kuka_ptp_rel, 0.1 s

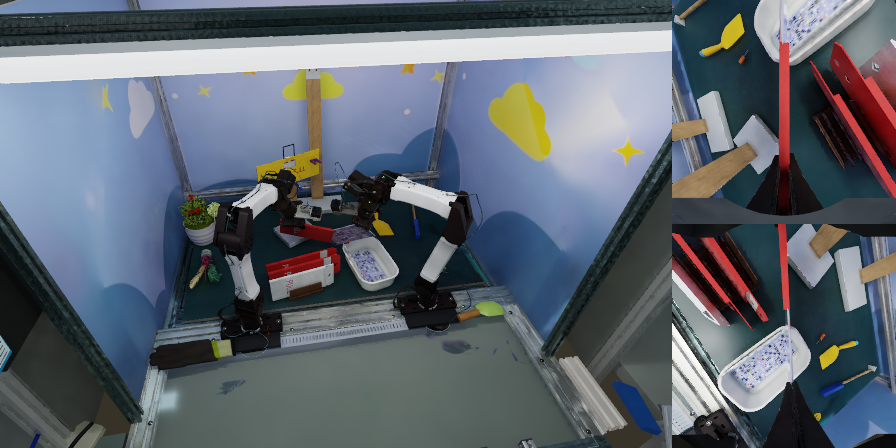R joints 52 77 80 -70 13 -22, 207 -90 234, 42 17 -89, 87 -35 35, 1. L joints -27 89 77 -56 18 83, 293 98 182, 20 -44 -87, -88 31 -36, 9. Camera -795 143 1051, 77 -12 -62, -15 -99 0

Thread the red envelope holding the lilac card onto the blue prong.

R: PTP_REL {A1 -0.14, A2 -0.08, A3 -0.03, A4 0.08, A5 -0.30, A6 -0.07}
R: GRIP(0.0)
L: PTP_REL {A1 0.21, A2 -0.01, A3 -0.30, A4 0.02, A5 0.40, A6 -0.06}
L: GRIP(0.0)
